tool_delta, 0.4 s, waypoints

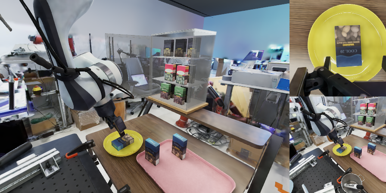R -121 342 527, 27 94 19, 67 -4 -75, 86. Camera 427, 0 32 95, 100 0 0

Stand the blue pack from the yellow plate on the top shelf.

R499500511506497498501
